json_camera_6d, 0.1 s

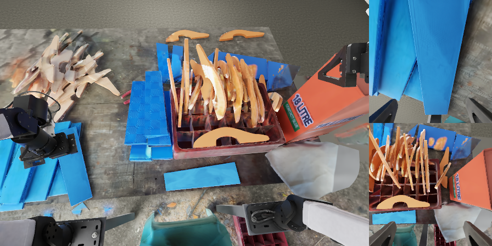R 329 -101 338, -7 -8 99, 100 -3 7, 92. L -426 109 564, -23 45 86, 88 -29 39, 90. Camera 688, 5 -43 -90
{"right": {"position": [0.329, -0.101, 0.338], "rotation": [-0.026, -0.997, -0.079, 0.997, -0.032, 0.068], "gripper": 0.092}, "left": {"position": [-0.426, 0.109, 0.564], "rotation": [-0.422, -0.845, 0.328, 0.877, -0.288, 0.386], "gripper": 0.090}}

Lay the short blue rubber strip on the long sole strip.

{"right": {"position": [0.329, -0.101, 0.338], "rotation": [-0.026, -0.997, -0.079, 0.997, -0.032, 0.068], "gripper": 0.092}, "left": {"position": [-0.430, 0.104, 0.562], "rotation": [-0.421, -0.854, 0.306, 0.872, -0.287, 0.396], "gripper": 0.092}}
